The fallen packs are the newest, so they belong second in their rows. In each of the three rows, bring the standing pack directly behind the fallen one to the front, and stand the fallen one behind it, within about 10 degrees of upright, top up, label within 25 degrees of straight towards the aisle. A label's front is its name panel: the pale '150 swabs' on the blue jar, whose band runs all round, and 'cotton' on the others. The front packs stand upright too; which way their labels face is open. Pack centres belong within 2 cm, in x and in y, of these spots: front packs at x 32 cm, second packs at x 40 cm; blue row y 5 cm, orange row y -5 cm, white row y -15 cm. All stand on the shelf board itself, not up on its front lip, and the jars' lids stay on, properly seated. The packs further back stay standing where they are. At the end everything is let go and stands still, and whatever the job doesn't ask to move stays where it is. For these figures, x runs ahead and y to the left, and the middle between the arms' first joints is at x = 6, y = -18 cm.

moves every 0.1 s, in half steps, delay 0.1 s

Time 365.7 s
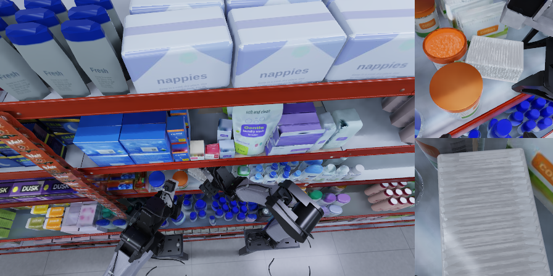C559 R494736336455578543567497575092 L466716314540552575589497454052

R498496501 L518474494510514494500
R498498501 L516478496505512495500
R498498501 L516480496505510495500
L516480496506510493500
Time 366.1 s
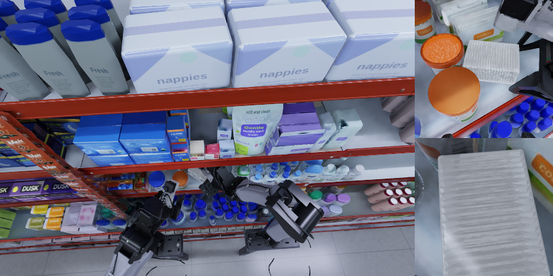C559 R494736336455578543567497575092 L467715314542551575588498452051

L516480496506510493500
L513480497506508493500
L516480496504510493500
L516480496504510493500
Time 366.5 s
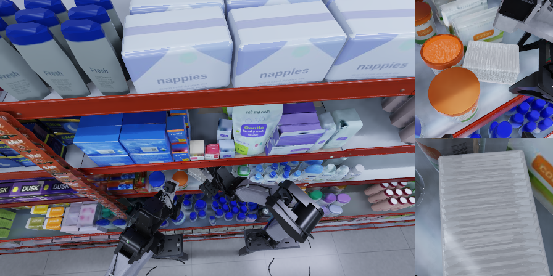C559 R494736336454578543566498575092 L467715314542551575588498452051

L516480496504508493500
L513480497505508495500
L513480497505508495500
L513480497504508493500
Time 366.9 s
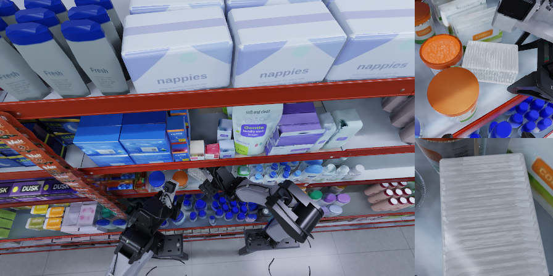C559 R493736336454577544566498575092 L467715314543551575587498451051

L513480497504508493500
L513480497505508495500
L513480497505508495500
L513480497505508495500
L513480497505506495500
L511480497505506495500
L511480499504506493500
L508480500504504493500
L511480499504506493500
L511480499503506495500
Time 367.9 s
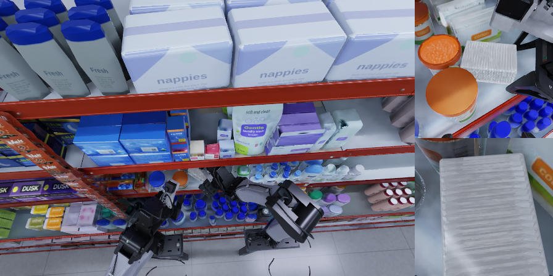C559 R493736336454577544566498575092 L467715314543551574587498451051

L511480499504506493500
L511480499506506493500
R490498508500490506500 L521468481509522498505
R480498513503478513500 L532454463514538503505
R480502522502476515500 L540440448518550509510
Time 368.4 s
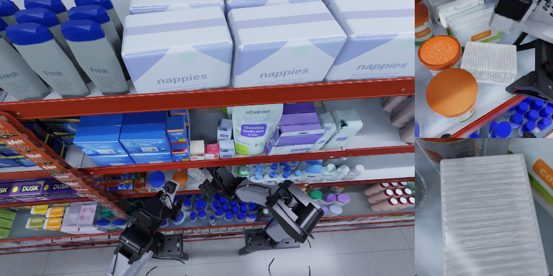C559 R492735336451576543565499576092 L468713313545550574585500448055

R485512525501478511500 L545434439520558511507
R488516522500484506500 L546440435518558511510
R484512521501488502500 L542444434518556511507
R479504524503492503500 L540444434518556511511
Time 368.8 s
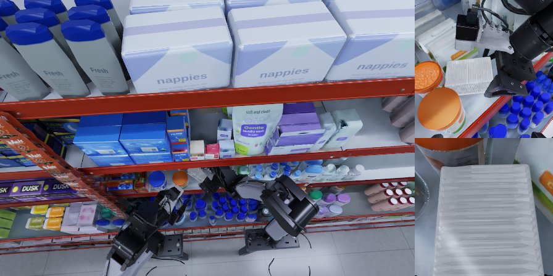C559 R492738338446575538560502580092 L472704307558546567571512430068

R475496527503494503500 L535442435518554511508
R475490527505494503500 L531442436518554511510
R479488524505494503500 L533446434515556512506
R485492519503494503500 L533452434515556512500
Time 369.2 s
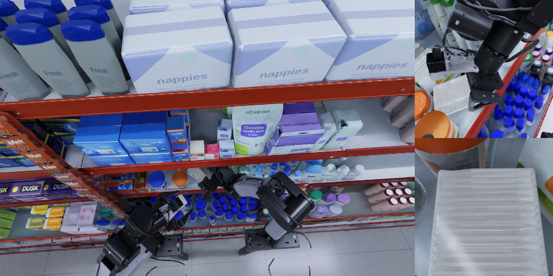C559 R490738339446575538560502580092 L476695299570542558553524418081

R488494515503496503500 L532454432514556512500
R486494515503494503495 L527452437514550510500
R486494515504494501495 L522448446515544508500
R488494515504494501491 L516464461546550528500
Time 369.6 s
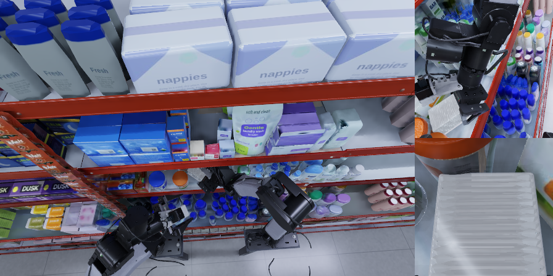C559 R490738339445574538560502580087 L479687293578541547534534413081

R488494515504496501491 L513482472577560547500
R488494515502496500491 L509496480604566562500
R488496515502496500491 L502498490619566568500
R490496516502496500491 L501496494627566570500
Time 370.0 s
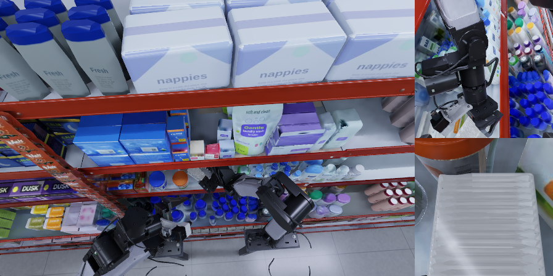C559 R490738340445574539560502580074 L480685291581542540497572431081

R490498514502496500491 L499496498631566571500
R490498514502496500491 L499494498594548551500
R490498514502496500491 L499494498558530531500
R490498514502496500495 L499494498529516516500
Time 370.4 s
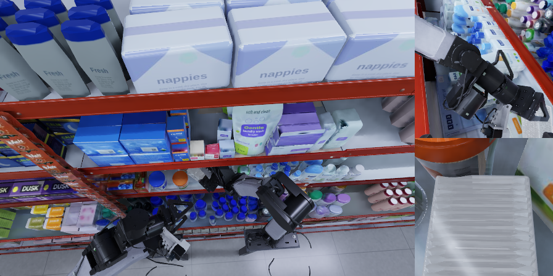C559 R490738340445574539560502580069 L480684292580544542462590479081

R490498514502496500495 L500494494515510508500
R496492507502496500495 L502494492507508504500
R506488500502496500506 L502494492501506502500
R511476499505502505500 L502494492
